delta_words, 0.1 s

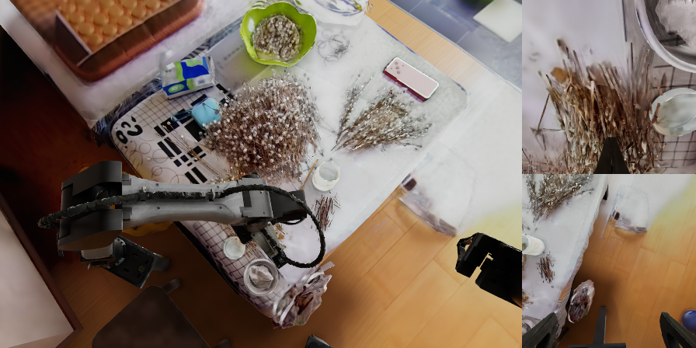R 357 475 34, 22 88 42, 89 -1 -46, 93. L -15 744 132, -1 100 1, -83 0 -55, 1. Camera 786, 0 94 34, 100 0 0

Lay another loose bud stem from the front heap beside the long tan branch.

R right 0 L left 9 up 20 away 7 ccw 4 close 1
